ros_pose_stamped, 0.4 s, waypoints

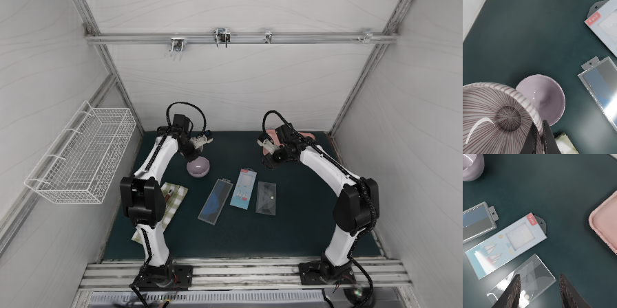R 415 -108 170, 37 37 -85, 66 -75 -4, 39. L 453 205 179, 37 -27 -89, -82 -54 -18, 5. Camera -125 60 886, 63 -1 -77, -1 -100 0
right_pose: {position: {x: 0.4154, y: -0.1082, z: 0.1703}, orientation: {x: -0.902, y: -0.336, z: -0.246, w: 0.115}}
right_gripper: {position: 0.0395}
left_pose: {position: {x: 0.4527, y: 0.2054, z: 0.1789}, orientation: {x: 0.845, y: -0.479, z: 0.235, w: 0.029}}
left_gripper: {position: 0.0053}

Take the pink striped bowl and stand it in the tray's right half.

right_pose: {position: {x: 0.4228, y: -0.0496, z: 0.1638}, orientation: {x: -0.872, y: -0.425, z: -0.184, w: 0.158}}
right_gripper: {position: 0.0402}
left_pose: {position: {x: 0.3717, y: 0.0827, z: 0.1450}, orientation: {x: 0.685, y: -0.689, z: 0.214, w: 0.099}}
left_gripper: {position: 0.0000}
